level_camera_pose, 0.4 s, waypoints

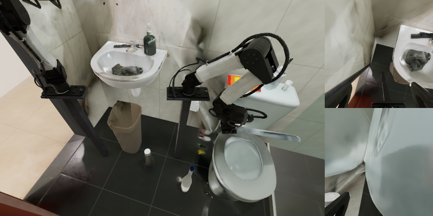R 371 737 493, 54 82 20, -9 29 -95, 92. L -536 291 865, 1 89 45, 100 0 -2, 94. Camera 600, 0 77 63, 100 0 0
R593684373554582520491529405092 L366573466501589545600500498094

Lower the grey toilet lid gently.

R598698362582552524494549413094
